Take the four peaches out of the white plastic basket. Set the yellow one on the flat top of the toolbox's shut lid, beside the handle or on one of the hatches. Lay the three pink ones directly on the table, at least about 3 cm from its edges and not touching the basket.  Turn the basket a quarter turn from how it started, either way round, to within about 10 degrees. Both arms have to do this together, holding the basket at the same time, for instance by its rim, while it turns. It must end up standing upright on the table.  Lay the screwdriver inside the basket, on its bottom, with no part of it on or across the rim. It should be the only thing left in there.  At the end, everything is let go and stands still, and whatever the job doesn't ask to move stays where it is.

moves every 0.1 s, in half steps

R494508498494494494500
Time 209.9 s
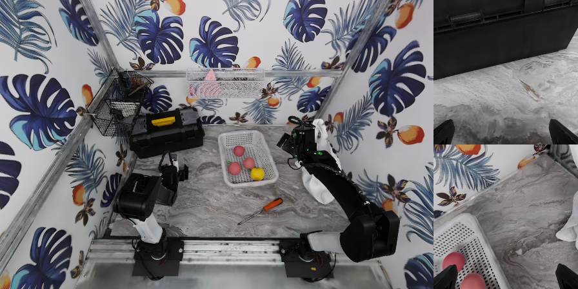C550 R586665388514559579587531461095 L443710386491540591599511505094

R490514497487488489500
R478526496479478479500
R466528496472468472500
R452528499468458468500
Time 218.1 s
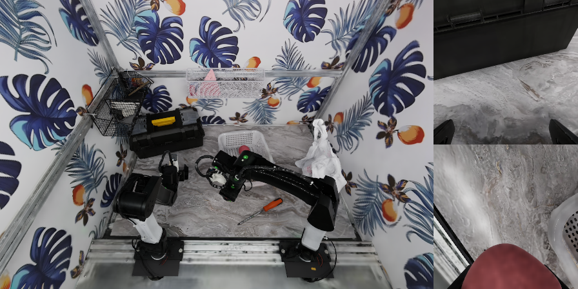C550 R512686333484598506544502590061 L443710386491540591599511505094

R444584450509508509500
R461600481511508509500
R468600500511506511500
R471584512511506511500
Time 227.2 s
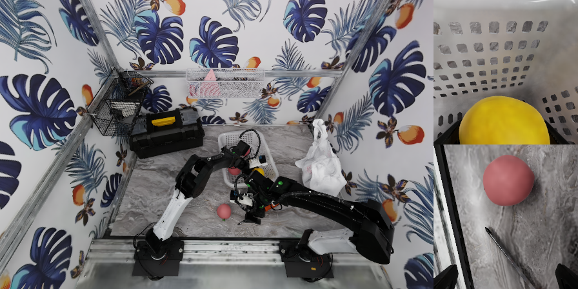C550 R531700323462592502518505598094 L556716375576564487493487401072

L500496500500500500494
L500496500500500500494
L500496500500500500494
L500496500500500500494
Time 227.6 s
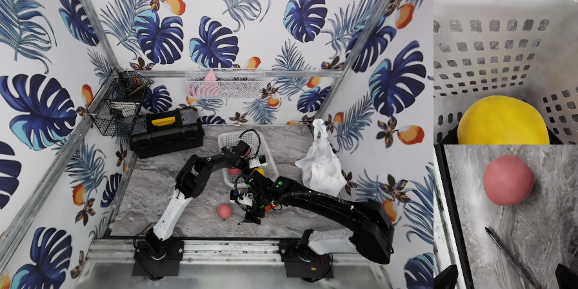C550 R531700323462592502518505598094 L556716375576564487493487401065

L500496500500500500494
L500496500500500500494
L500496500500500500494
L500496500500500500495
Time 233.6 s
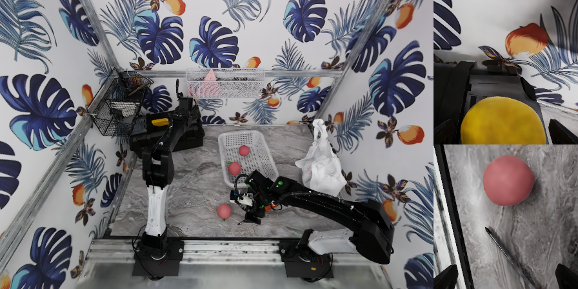C550 R531700323462592502518505598094 L457670449490552585596481523094

hold
R508470497498492502500 L499488490
R518440497496484504500 L501478482498500500500
R513414537499476512500 L498460474
R499402574503472520500 L496442466
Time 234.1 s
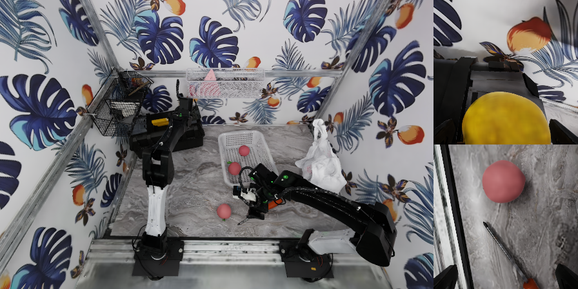C550 R534694325461592502515505599094 L457671448490554584596482523094

R489434607503472520500 L493414454
R484474617501470514500 L492388442508500499500
R480504618497470512500 L494378416512500497500
R478506620499472514500 L493386394514500497500
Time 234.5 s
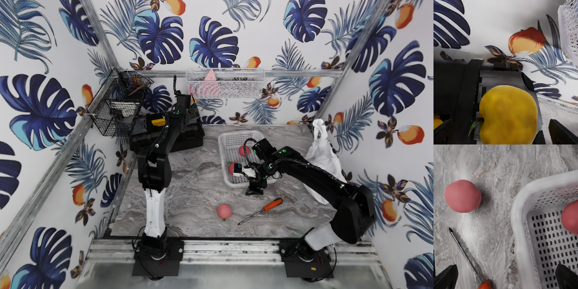C550 R533686350454589502507502600094 L456662440490554583596482524094

R476500622501472518500 L496422390508500499500
R474496622501474518500 L503448406506500500500
R473506626501474520500 L504468444
R473518626501476520500 L502484470
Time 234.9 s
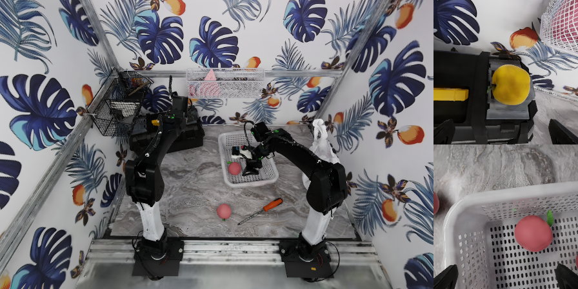C550 R529687374447585501499498600094 L456655428490553584596482523094

R480542590499480516500 L499486486
R488560555497484514500 L499484488
R491546515495488510500 L499482488
R488524505495490510500 L499480488
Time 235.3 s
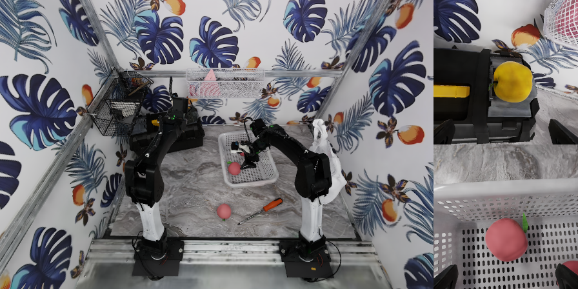C550 R529693384444583499493496600094 L456656427490554584596482523094

R490512499495492508500 L499476492506500500500
R492512497494494506500 L500480496
R494514498492496505500 L500492498
R494514498492498505500
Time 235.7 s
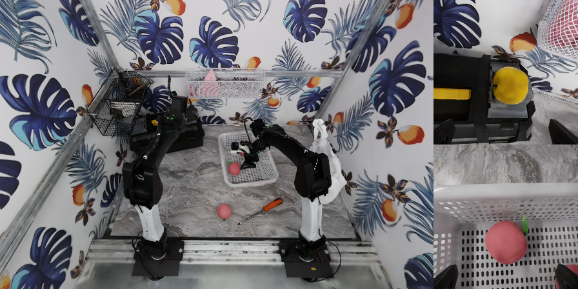C550 R528693384443582498491496600094 L456652426490551585595481523094

R494512498492498505500 L502508500
R496502500 L502506500
R496494500 L500506500
R498492500 L500506500
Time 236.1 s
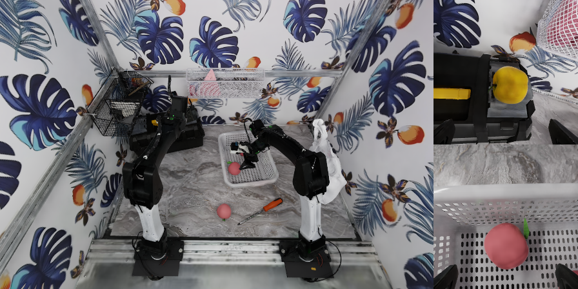C550 R527695384441581496491498600094 L456652426490551585595481523094

L500506500
L500506500
L500506500
L500506500
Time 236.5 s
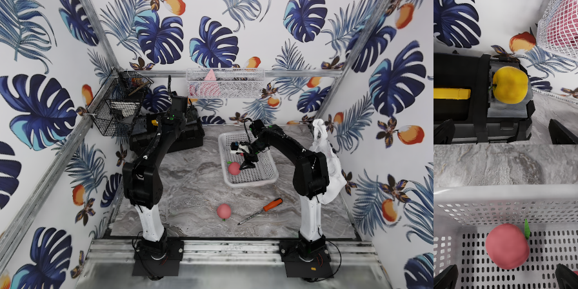C550 R527695384441581495491499600094 L456652426490551585595481523094

L500506500
L500506500
R493524509504502500500 L500506500
R483548515508502501500 L500504500
R477576512506502502500 L500506500
R474596506 L500504500
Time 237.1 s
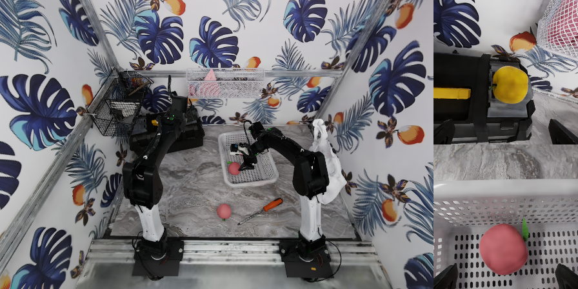C550 R527700385440580497491497600094 L456653426490551585595481523094

R474592502500502498500 L500504500
R472580498
R476562498
R482550497502500498500
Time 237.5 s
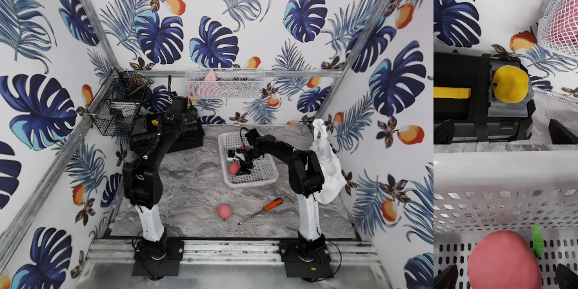C550 R524710384440580496491498600094 L456653426490551585595481523094

R486542497
R489540493498500496500
R491534489496500494495
R493530488496500494495
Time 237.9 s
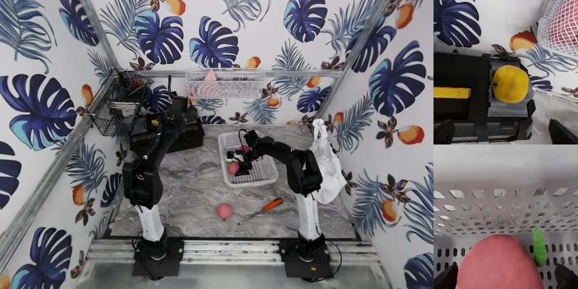C550 R523713385440580497491497600091 L456653426490551585595481523094

R495526488498500496494
R495522490498502496494
R497520490498502496494
R497518490498502496494
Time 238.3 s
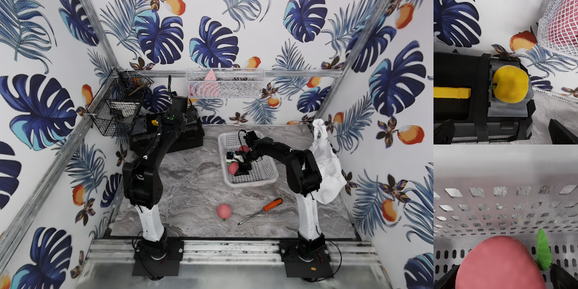C550 R522714385440580496491498600083 L456653426490551585595481523094

R497516490498500496494
R500512496500500496494
R502508500502500496494
R502506500500500498494
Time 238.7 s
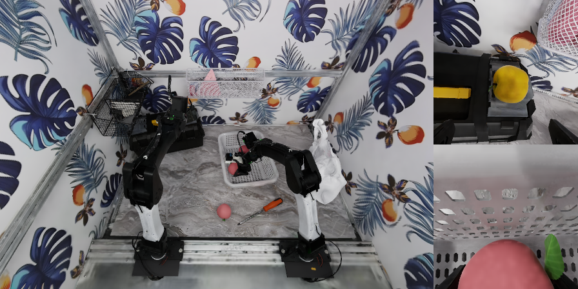C550 R522716384441581496491498600076 L456653426490551585595481523094

R502504500500500498494
R500502500500500500494
R500500500500500500494
R500500500500500500494
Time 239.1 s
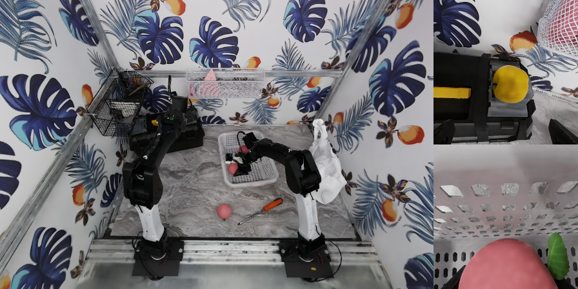C550 R522716384441581496491499600068 L456653426490551585595481523094

R500500500500500500494
R500500500500500500495
R500500500500500500507
R504482496498504498500
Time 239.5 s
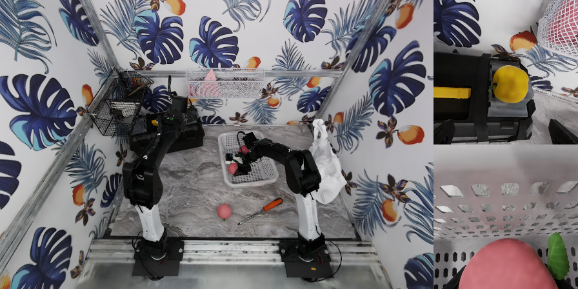C550 R522716384441581496491499600067 L456653426490551585595481523094

R505466492494508496500
R507428489494514494500
R507392489494520494500
R504348496498524496500
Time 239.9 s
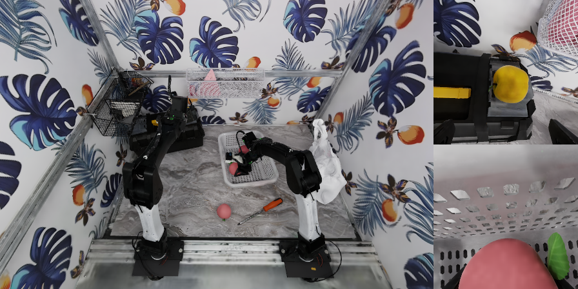C550 R523713382445583494498505600067 L456653426490551585595481523094

R496314504506528500500
R468312508510534501500
R444328502508538501500
R407382490506538502500
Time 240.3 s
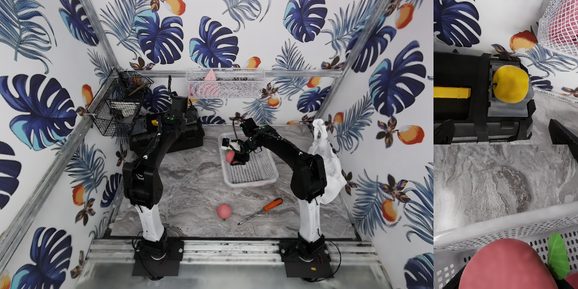C550 R518691384444583505510501599067 L456653426490552585595481523094

R385426486504536504500
R377468484502536504500
R371484497504534506500
R368500509507536508500
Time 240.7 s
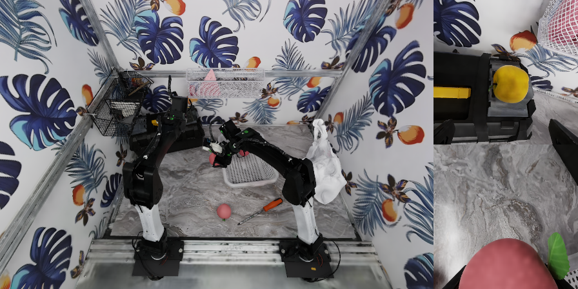C550 R495686377446583512523501597067 L456653426490552585595481523094

R367508515509534509500
R379526516511532513500
R387538520513530515500
R421556523513526515500
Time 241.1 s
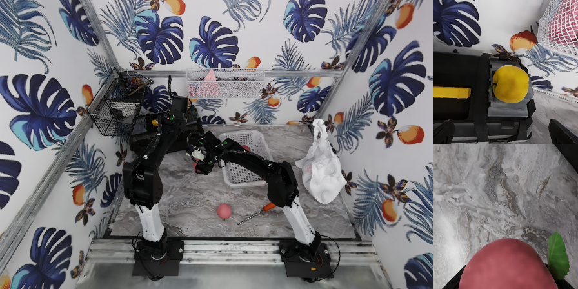C550 R476695375447583519534500594067 L456653426490552585595481523094

R446572528511520513500
R474572528509516511500
R484560529509512509500
R486538527511508511500
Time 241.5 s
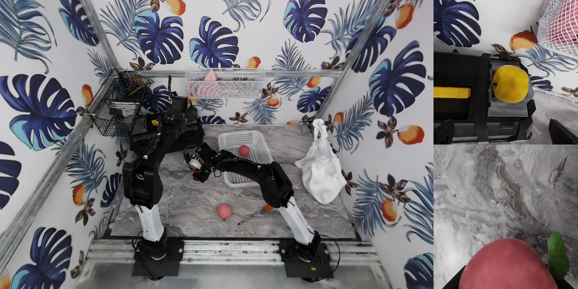C550 R474710374449584521539501592067 L456653426490552585595481523094

R484522525511506511500
R484512523511506511500
R485510521509506509500
R489508517509504507500
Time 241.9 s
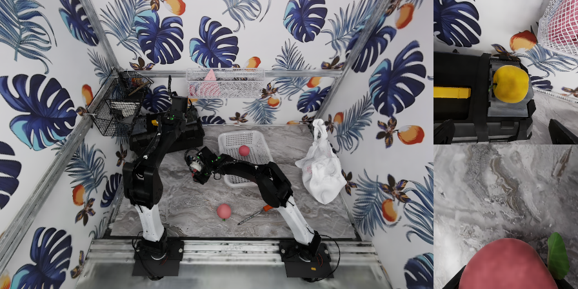C550 R474716375449583523541500591067 L456653426490552585595481523094

R491508515506504506500
R491500515506502506500
R489494515506502506500
R491492513506502506500
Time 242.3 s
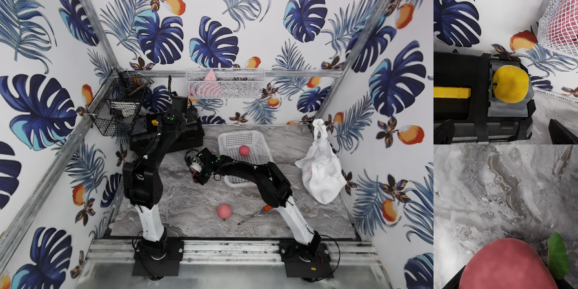C550 R474718375448582524542500591067 L456653426490552585595481523094

R493492513506502504500
R493492513506502504528
R493492511504502504528
R493492511504500504516
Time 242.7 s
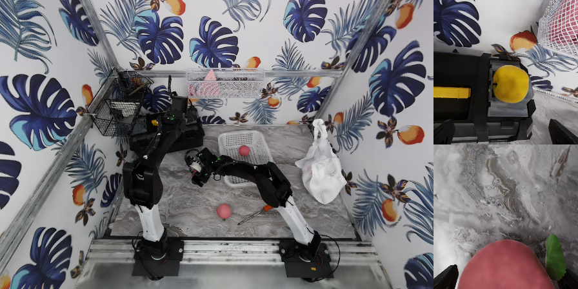C550 R473718376448582525542500591094 L456653426490552585595481523094

R494494506
R496494506
R496494504
R498496504
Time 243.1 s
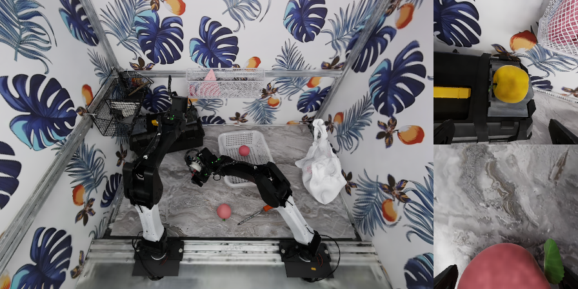C550 R473718377447581525542499591094 L456653426490552585595481523094

R498496502
R498496502
R498496502
R498496502
R498496502
R500496502
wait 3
R512486495496508496500
R523472490493514492500
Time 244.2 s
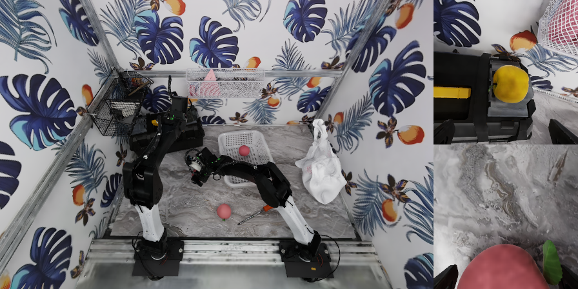C550 R473718377448581526543499590094 L456653426490552585595481523094

R537440485489524489500
R545404479487532489500
R553360480489540493500
R557326480494544494500
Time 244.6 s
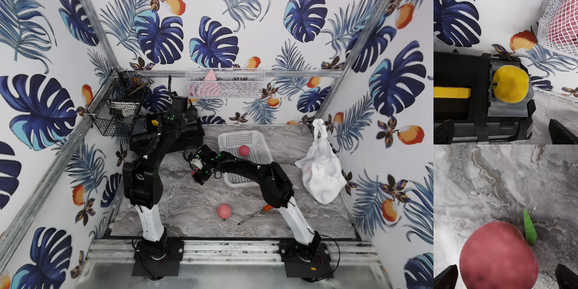C550 R479710375457586527555501583094 L456653426490552585595481523094

R574328497496548498500
R593352512496550496500
R619406534494550494500
R634446555494550494500
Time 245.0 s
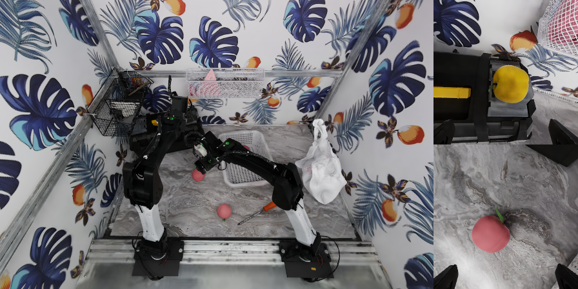C550 R487689378462586535571502571094 L456653426490552585595481523094

R647472572496550494500
R647482574498548494500
R641484566500544496500
R633482563500542498500
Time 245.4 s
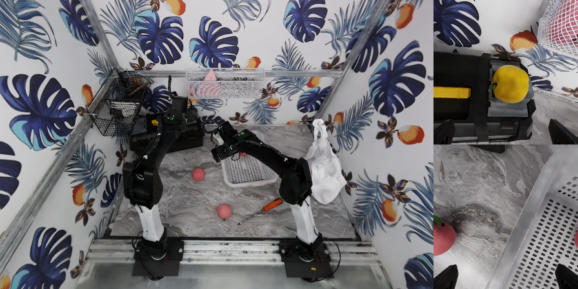C550 R506689391473587540584501554094 L456653426490552585595481523094

R631480565504542500495
R629476569506544500495
R627484569508546501500
R623490572512548503500
